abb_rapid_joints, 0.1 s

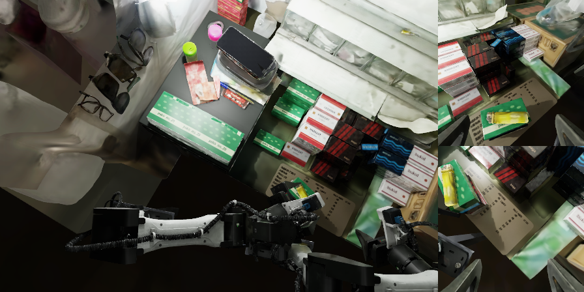R joints -82 87 73 -89 -31 -112, 113 -425 170, 48 25 -84, 45 -89 -1, 71. L joints -79 94 63 4 -21 -14, 150 -236 194, 51 -74 -44, -81 -58 6, 93. Camera 105 -11 951, 19 4 -98, 20 -98 0
T_ROB_R: MoveAbsJ [-82.0,87.0,73.4,-89.2,-30.6,-112.3], vmax, fine, tool0;
T_ROB_R: g_MoveTo 71.1;
T_ROB_L: MoveAbsJ [-79.2,94.4,62.7,3.8,-20.9,-14.5], vmax, fine, tool0;
T_ROB_L: g_MoveTo 93.2;

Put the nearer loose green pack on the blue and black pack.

T_ROB_R: g_MoveTo 71.4;
T_ROB_L: MoveAbsJ [-79.5,93.2,60.7,3.7,-22.2,-15.5], vmax, fine, tool0;
T_ROB_L: g_MoveTo 94.0;
